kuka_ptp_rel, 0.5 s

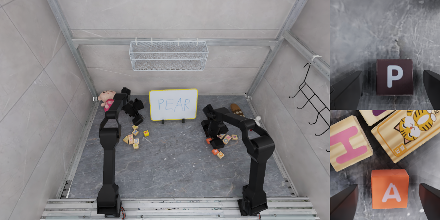R joints 16 118 81 -55 0 93, 351 -199 17, -4 -2 -100, -97 -23 4, 52. L joints 0 145 122 -57 24 61, 526 236 16, 17 -41 -90, -89 -45 4, 52. Camera -125 79 864, 64 -1 -76, -1 -100 1

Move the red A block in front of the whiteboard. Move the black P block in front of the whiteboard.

R: PTP_REL {A1 0.01, A2 -0.04, A3 -0.33, A4 0.42, A5 -0.01, A6 -0.04}
R: GRIP(11.5)
L: PTP_REL {A1 0.06, A2 0.39, A3 0.60, A4 -0.46, A5 0.17, A6 0.68}
L: GRIP(12.6)
